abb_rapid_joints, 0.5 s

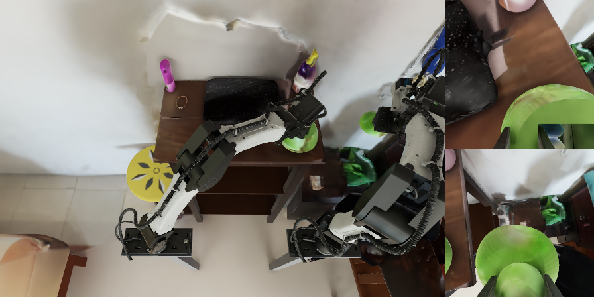R joints -35 83 70 -47 -13 -21, 317 -422 173, 54 -9 -84, -18 -98 0, 39. L joints -55 130 105 -31 -20 -24, 377 -181 80, 59 -24 -77, -40 -92 -2, 22. Camera -124 32 844, 46 2 -89, 1 -100 -2
T_ROB_R: MoveAbsJ [-34.7,82.6,69.6,-46.5,-13.2,-20.6], vmax, fine, tool0;
T_ROB_R: g_MoveTo 39.0;
T_ROB_L: MoveAbsJ [-54.8,129.6,105.5,-30.9,-20.1,-24.3], vmax, fine, tool0;
T_ROB_L: g_MoveTo 21.8;

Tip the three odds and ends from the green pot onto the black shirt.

T_ROB_R: g_MoveTo 0.0;
T_ROB_L: MoveAbsJ [-52.1,125.3,109.8,-35.5,-14.5,-19.4], vmax, fine, tool0;
T_ROB_L: g_MoveTo 0.0;
